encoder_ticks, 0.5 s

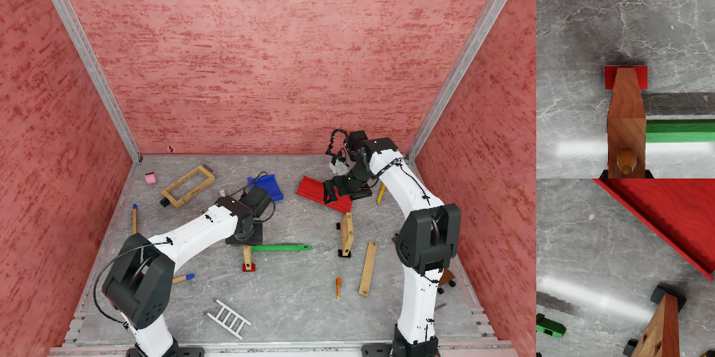R joints 11 120 114 -77 -12 -4, 419 -190 149, 8 21 -97, 27 -94 -19, 93. L joints -37 100 74 -50 -7 -36, 308 101 98, 26 -4 -97, 0 -100 4, 16. Camera -101 51 885, 63 -2 -77, -1 -100 1
2171,3418,3347,1176,1916,2006,93,1628,3183,2889,1478,1966,1635,16

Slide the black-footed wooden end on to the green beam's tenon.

2192,3323,3300,1073,2016,2206,94,1628,3185,2891,1477,1965,1634,0
